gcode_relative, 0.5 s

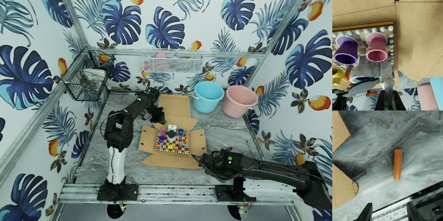R 92 -190 81, 22 -8 -97, -48 -88 -4, 47. L 377 82 129, -4 -49 -87, 98 -20 6, 11. Camera -135 84 854, 64 -2 -76, 0 -100 3

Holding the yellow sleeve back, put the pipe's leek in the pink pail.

T1 G91 G1 X-0.9 Y0.2 Z0.0 A0.0 B-0.2 C0.0 S47.9
T2 G91 G1 X-0.6 Y0.0 Z0.2 A0.0 B0.0 C0.0 S7.2
